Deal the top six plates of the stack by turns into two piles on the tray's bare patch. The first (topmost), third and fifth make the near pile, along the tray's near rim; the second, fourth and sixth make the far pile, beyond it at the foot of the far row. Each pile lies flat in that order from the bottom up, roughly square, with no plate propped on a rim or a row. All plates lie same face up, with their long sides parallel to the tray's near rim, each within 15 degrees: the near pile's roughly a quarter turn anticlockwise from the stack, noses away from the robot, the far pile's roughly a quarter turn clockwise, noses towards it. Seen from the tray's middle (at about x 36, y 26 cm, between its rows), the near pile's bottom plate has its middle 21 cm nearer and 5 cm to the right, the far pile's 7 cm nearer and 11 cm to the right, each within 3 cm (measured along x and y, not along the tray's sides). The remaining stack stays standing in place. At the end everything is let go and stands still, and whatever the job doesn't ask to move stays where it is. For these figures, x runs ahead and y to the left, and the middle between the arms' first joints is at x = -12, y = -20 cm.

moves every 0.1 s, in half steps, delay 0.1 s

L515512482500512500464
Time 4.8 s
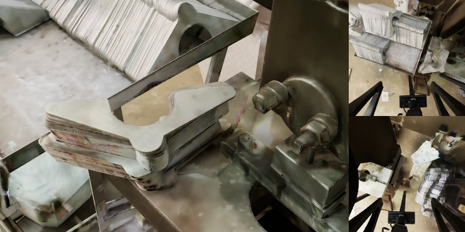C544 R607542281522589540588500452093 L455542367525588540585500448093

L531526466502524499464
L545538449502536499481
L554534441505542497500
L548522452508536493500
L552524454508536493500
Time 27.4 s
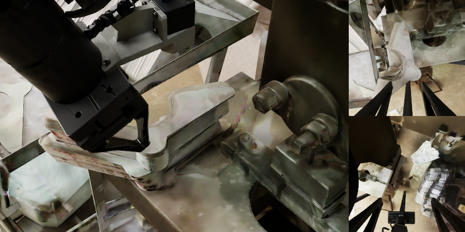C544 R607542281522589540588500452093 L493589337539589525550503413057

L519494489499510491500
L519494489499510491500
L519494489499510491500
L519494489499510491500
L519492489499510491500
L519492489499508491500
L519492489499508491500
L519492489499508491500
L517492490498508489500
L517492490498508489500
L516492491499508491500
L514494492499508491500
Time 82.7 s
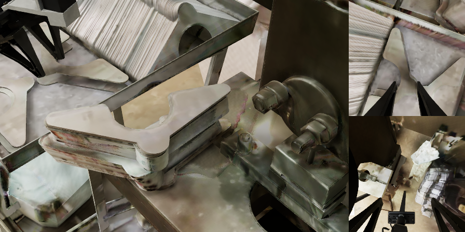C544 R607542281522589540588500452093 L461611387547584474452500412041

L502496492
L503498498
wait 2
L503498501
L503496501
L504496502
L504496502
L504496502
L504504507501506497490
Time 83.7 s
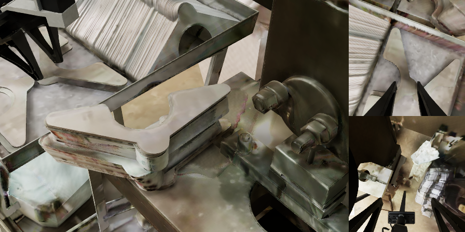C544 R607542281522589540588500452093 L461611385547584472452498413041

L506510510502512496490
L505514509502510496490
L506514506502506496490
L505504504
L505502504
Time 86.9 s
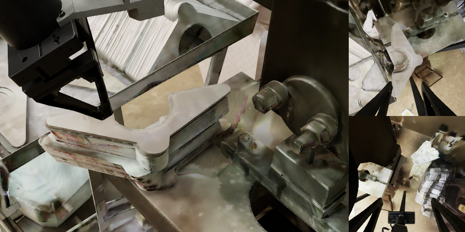C544 R607542281522589540588500452093 L487584340545589507527495404057

L536494498517464493500
L535496512517466490500
L534498515516472488500
L534496515516476488500
L534496522515482487500
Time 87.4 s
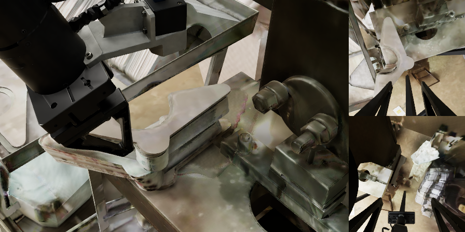C544 R607542281522589540588500452093 L491587334540591514539497408057

L533496525515484487500
L530500529515488489500
L531498526515490489500
L531498526514492488500
L528496525514492488500
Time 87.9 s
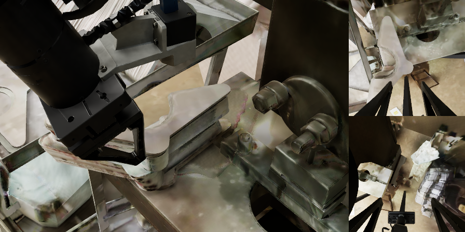C544 R607542281522589540588500452093 L493590334540590516543497410057

L527492524514492488500
L525486523515494489500
L524484521515494489500
L522484522515494489500
L522484522515494489500
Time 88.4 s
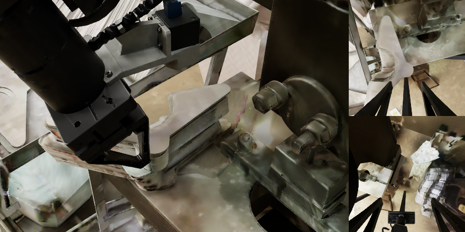C544 R607542281522589540588500452093 L494591334540590516544497410057

L520484523515494489500
L519484521515494489500
L519484521514494488500
L519484521512494489500
L519484521512494489500
L521482520514494488500
L520482523514494488500
L520482523514494488500
L521482520514494488500
L519482521513494490500
L519484521513496490500
L519482521513496490500
L519482521513496490500
L519482521513496490500
L519482521513496490500
L519482521513496490500
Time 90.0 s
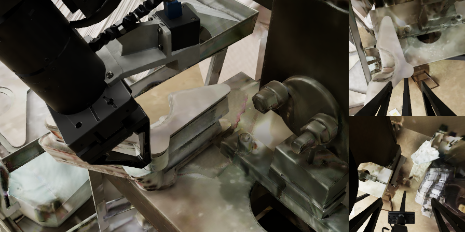C544 R607542281522589540588500452093 L494592334540590517544497410057

L518484520512496489500
L515486514508496491500
L511490507506498494500
L507492505504498495500
L506494503
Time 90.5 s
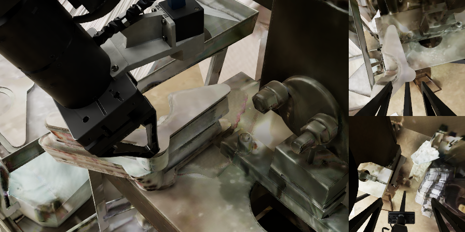C544 R607542281522589540588500452093 L496590336542588521545500411057

L505494504
L504494502
L504494502
L504494502
L506498503502496496500
L510504506502494496500
L513508506502494496500
L514514508502494499500
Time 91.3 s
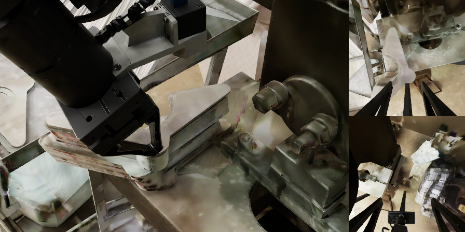C544 R607542281522589540588500452093 L497590337543587523546500411057

L510512506
L510512506
L510510506
L507510505
L506512503
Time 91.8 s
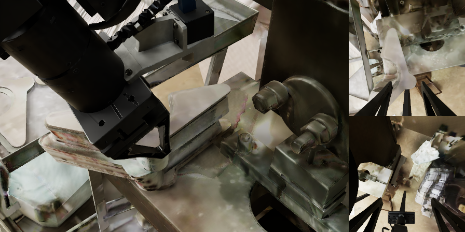C544 R607542281522589540588500452093 L498592338542588523548500412057

L506514503
L506510503
L504508502
L504504502
L503502501
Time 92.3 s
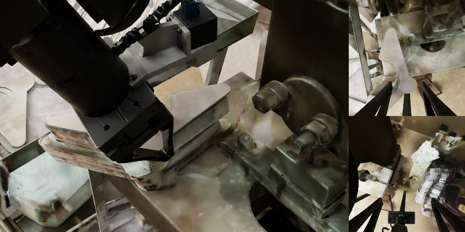C544 R607542281522589540588500452093 L499594338542587523548500412057

L501504502
L501504502
L501504502
L500504500
hold
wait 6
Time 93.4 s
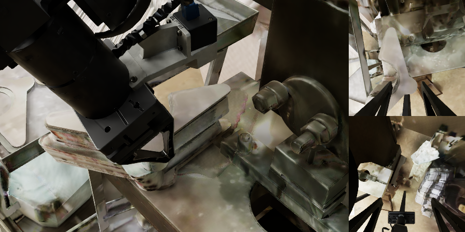C544 R607542281522589540588500452093 L499594338542587524548501412057

hold
L500500500499498498492
L500500500499500498492
L500500500500500500484
L500498500500500500484
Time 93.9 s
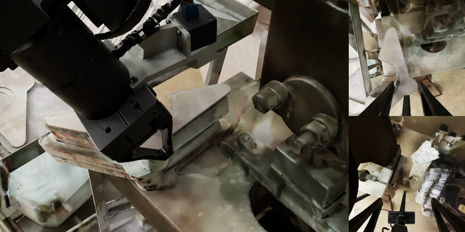C544 R607542281522589540588500452093 L499594339542587525549501413044

L500498500500500500484
L501498497497502499484
L501498497497502499492
L502498496497502499492
L501498497499500498492
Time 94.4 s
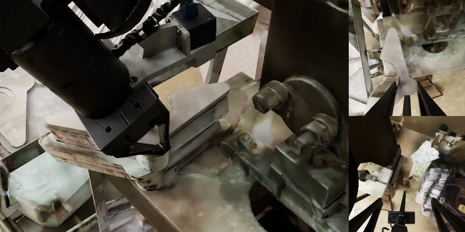C544 R607542281522589540588500452093 L499594339542587525549502413040

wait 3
L501498497
hold
L498480501497498499490
L495460503497494499490
L483446514497478499490
L474434527498464497490
L465440536500452496490
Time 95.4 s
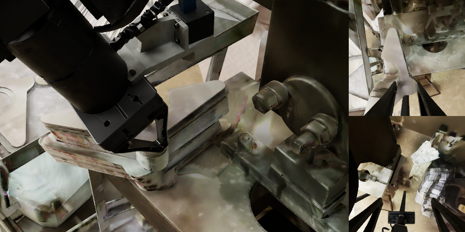C544 R607542281522589540588500452093 L498591339540588525554499416040

L458452543501446497490
L452466548501442497490
L452474548501440497490
L453474550502438496490
L454474552502438496490
